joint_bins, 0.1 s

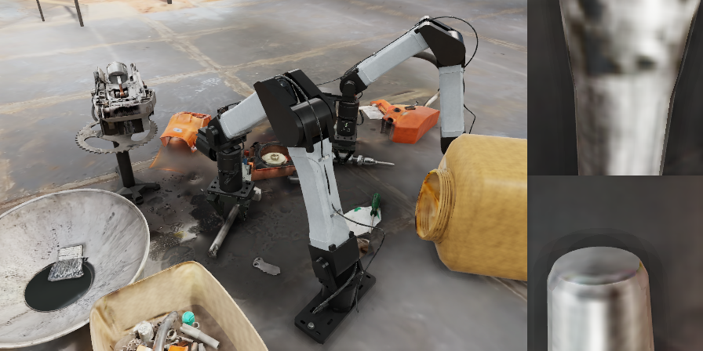R joints 24 106 64 -49 0 -5, 286 -169 18, -1 -1 -100, 48 -88 1, 62. L joints -7 113 73 -52 0 57, 343 250 18, -2 0 -100, -90 -43 1, 59. Camera -230 772 681, 55 -61 -58, -74 -67 1

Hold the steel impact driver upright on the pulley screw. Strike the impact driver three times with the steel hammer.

128 128 128 128 128 128 62 128 128 128 128 128 128 51
